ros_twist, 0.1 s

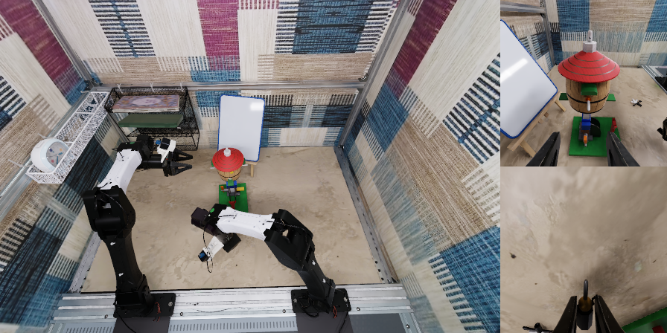R 200 16 40, 7 -10 -99, 77 64 -1, 14. L 446 167 249, 8 -99 -15, -100 -8 -1, 45. Camera -107 -65 902, 62 -1 -78, -2 -100 -1

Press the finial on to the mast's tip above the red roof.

right_twist: {linear: {x: 0.050, y: -0.003, z: 0.110}, angular: {x: 0.44, y: -0.04, z: -0.26}}
right_gripper: {position: 0.000}
left_twist: {linear: {x: 0.000, y: 0.000, z: 0.000}, angular: {x: 0.00, y: 0.00, z: 0.00}}
left_gripper: {position: 0.046}
